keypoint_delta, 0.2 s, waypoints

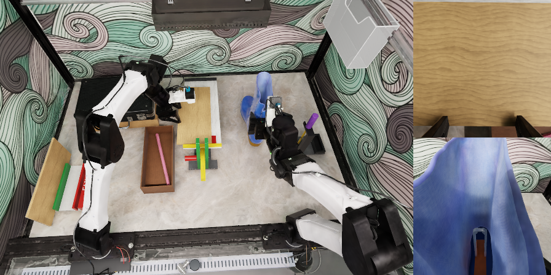R 194 660 495, -6 29 96, 100 -2 7, 89. L -111 735 557, 46 89 1, 2 0 -100, 65. Camera 853, 0 85 52, 100 1 0

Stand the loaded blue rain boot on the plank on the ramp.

R498486505491484503500486506 L513509501499498492497502501
